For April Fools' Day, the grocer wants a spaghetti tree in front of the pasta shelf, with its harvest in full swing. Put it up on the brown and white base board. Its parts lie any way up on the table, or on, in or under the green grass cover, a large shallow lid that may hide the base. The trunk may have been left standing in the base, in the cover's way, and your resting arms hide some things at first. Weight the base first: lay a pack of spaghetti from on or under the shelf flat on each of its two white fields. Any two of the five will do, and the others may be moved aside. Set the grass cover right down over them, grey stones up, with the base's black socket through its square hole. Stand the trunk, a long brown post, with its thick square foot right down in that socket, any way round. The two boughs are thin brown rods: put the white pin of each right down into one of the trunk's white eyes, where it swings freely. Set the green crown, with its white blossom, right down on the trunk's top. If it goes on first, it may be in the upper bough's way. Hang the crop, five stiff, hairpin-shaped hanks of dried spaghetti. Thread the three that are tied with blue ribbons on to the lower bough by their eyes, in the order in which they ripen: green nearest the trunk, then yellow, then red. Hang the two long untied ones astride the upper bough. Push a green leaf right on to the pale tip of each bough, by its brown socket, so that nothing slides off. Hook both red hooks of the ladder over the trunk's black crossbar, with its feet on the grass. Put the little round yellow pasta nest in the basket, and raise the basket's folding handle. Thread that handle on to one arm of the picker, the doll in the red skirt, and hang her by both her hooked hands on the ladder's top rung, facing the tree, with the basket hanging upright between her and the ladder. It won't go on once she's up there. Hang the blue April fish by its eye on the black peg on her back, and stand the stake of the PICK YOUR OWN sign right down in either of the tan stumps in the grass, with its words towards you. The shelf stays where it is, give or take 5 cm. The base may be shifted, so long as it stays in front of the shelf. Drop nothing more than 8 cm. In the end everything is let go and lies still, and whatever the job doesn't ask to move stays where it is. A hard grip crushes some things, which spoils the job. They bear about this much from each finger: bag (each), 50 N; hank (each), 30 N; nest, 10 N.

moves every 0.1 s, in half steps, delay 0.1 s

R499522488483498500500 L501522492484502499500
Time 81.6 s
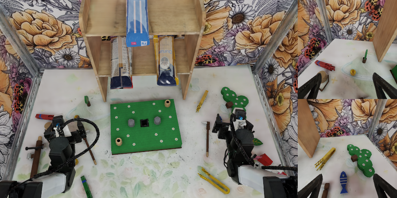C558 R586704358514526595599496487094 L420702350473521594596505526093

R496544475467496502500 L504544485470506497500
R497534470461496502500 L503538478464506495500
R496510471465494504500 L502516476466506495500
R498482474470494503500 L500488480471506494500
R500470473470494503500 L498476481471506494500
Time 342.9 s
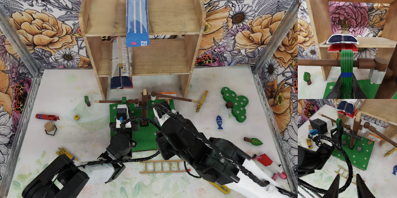C558 R511660321463569562585499552030 L480684358497495600600500503014

L494508499
L494508499
L494508499
L494508499
L496508501
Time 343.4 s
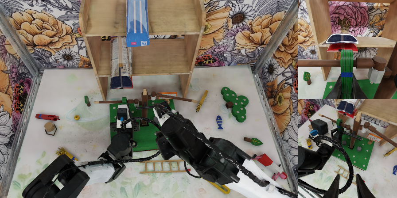C558 R511660321463569562585499552030 L480684358496495600600500504014

L497506500
L498504501
hold
hold
hold
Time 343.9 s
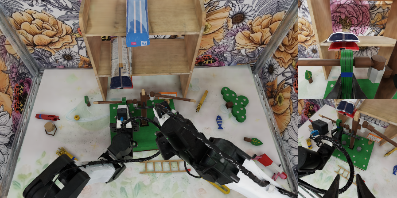C558 R511660321463569562585499552030 L480685358495496600600500505014

L500500500502500499522
L500500500502500499522
L500500500502500499514
L500496500
L499494498
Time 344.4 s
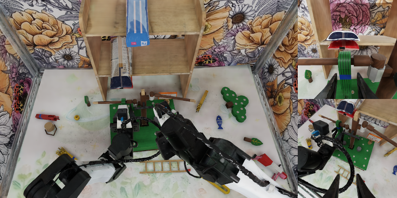C558 R511660321463569562585499552030 L480685358495496600600500505034

L499494498
L499496498
hold
hold
hold
hold
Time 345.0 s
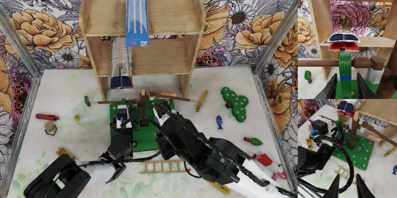C558 R511660321463569562585499552030 L480684358495495600600499505034

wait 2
L493500478500496500500
L486498455502490499500
L484516435496488498500
L479524426489488496500
L463528430484482492517
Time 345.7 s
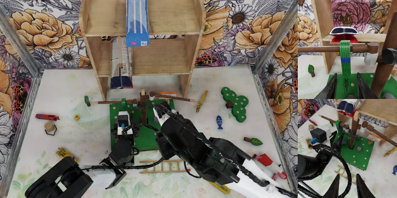C558 R511660321463569562585499552030 L480688352493498600600501507034

L452538436480478490517
L456538458481480494509
L447546460476476495500
L437548460474472492500
L430546453473470490500
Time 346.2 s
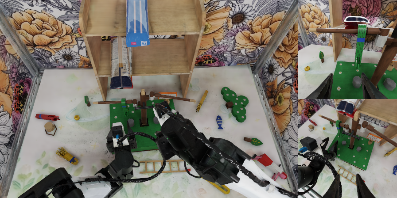C558 R511660321463569562585499552030 L475693342483508598598495517051

L426546451473470490500
L424550452472470493500
L422554453472470496500
L425556454470470497500
L428552454471470494500
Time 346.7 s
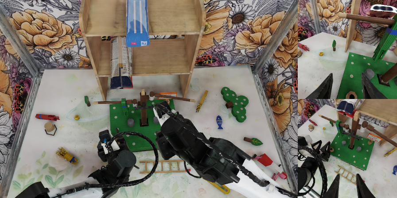C558 R511660321463569562585499552030 L465698335470522593594487533051

L430546453471470492500
L428540451472468489500
L422540449469466488500
L420542447466466488500
L418546444463466488500
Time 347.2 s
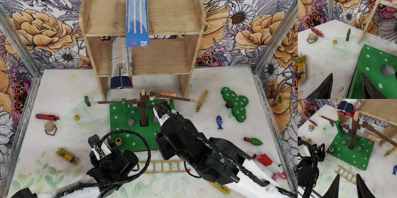C558 R511660321463569562585499552030 L456706329459539582585484550051

L418546441462464486500
L419546438461464484500
L422544439461464484500
L440532450470476490500
L444526452472478493500
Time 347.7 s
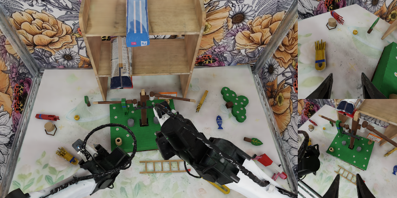C558 R511660321463569562585499552030 L443713322450558564570485569051

L448522457475480494500
L443522458475480496500
L447520460476482498500
L454518459477486500500
L460516460478488501500
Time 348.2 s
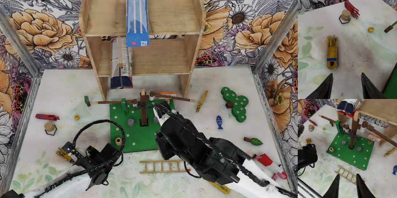C558 R511660321463569562585499552030 L437717319447567552560486579051

L461514462480490503500
L467512462482492503500
L465510466484492505500
L464508465485492506500
L459510466483490508500
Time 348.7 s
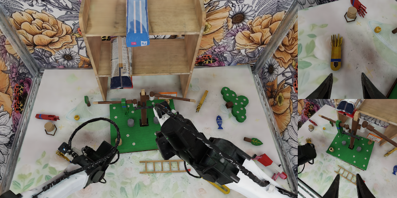C558 R511660321463569562585499552030 L434718319447570548556486582051

L464508465483492508500
L469508466485494506500
L475508466485498506500
L476506468486498508500
L475506466486498508500
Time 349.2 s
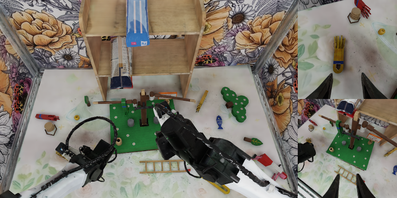C558 R511660321463569562585499552030 L432719318446571546553487584051

L476506468486498508500
L478504471486498508500
L486504478489500506500
L491502484491500504500
L496502491
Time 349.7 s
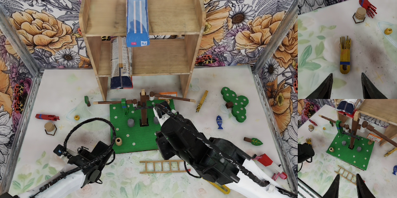C558 R511660321463569562585499552030 L430719315444572542553492585051

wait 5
L502500503
hold
hold
hold
hold
L499510528505506496500
L496520548507512492500
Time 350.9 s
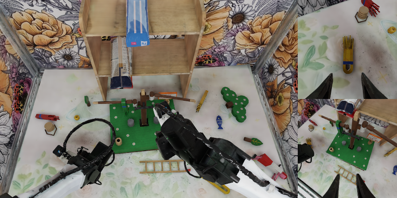C558 R511660321463569562585499552030 L429720314443572540553494585051

L498522547508512494500
L490528533505510496500
L485530524502508499500
L480526517
L484526515
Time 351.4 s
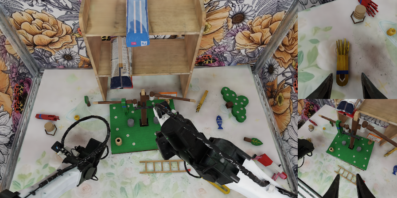C558 R511660321463569562585499552030 L425724319446573543555491583051

L489522516502504499500
L490520513
L490518507500500500500
L491516502498500501500
L488516497497498502500
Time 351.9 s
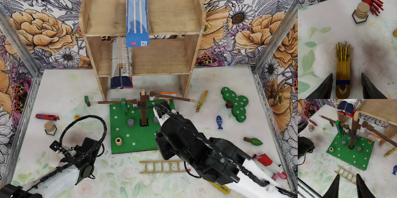C558 R511660321463569562585499552030 L423727321446573542555492583051

L486516495
L488514494
L494512495
L497508500
L500506500501500502495
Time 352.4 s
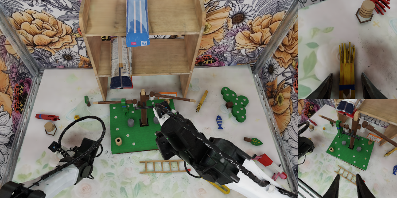C558 R511660321463569562585499552030 L421729320445573540554494584051

L500506500501500502495
L499504498500500500493
L500502500501500502493
L500502500501500502493
L500500500500500500493
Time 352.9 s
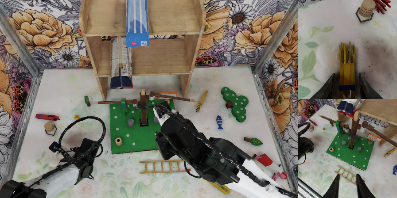C558 R511660321463569562585499552030 L421729321445573541554494584041

L497500500500500500493
L499498498500500500493
L499500498500500500493
L500498500500500500495
hold
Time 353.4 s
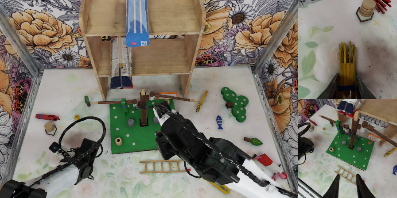C558 R511660321463569562585499552030 L421730320445573541554494584029

hold
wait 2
L500498500500500500495
L498498501500500500495
L498498501500500500493
L500498500500500500495
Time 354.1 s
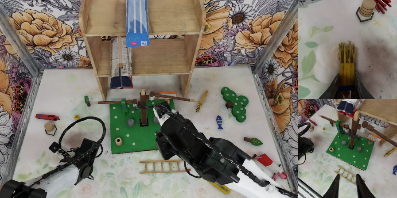C558 R511660321463569562585499552030 L421730320445573541554494584026

L500498500500500500495
L500498500500500500506
hold
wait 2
R482492503502486503500 L501484484490500500500
R468484507505474506500 L502472469479502498500
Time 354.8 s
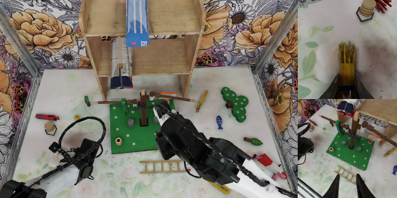C558 R511660321462569562585499553030 L420730320445573540554495584026

R453476510507464510500 L513454480482504486500
R441472512510458513500 L526446498488504474500
R432466523511452514500 L531452512490502463500
R428462534512448516500 L534460519489500456500
R427458542512446516500 L537468522487500450500
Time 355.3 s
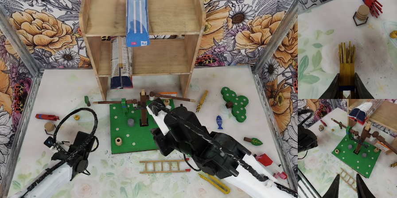C558 R506657324449566556574501567030 L423719321454581537554492584026

R427458540513444518500 L541470524488498444500
R428462534512442516500 L544468529488498441500
R431464532509442516500 L547470530490498440500
R434466535509446516500 L548472531487498440500
R438468537508450514500 L550474530487498440500
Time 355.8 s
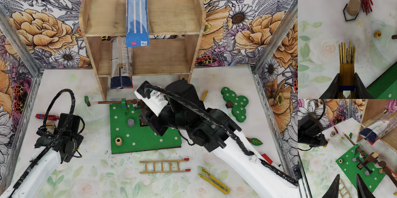C558 R495651334431558543553501584030 L426709328480592533545479587026

R446474531507458512500 L550470533489498438500
R454478525506462511500 L550468533490498437500
R464484519504472509500 L550466533489496436500
R471486522503480508500 L549462536489496436500
R480494513499486506500 L550460537489496436500
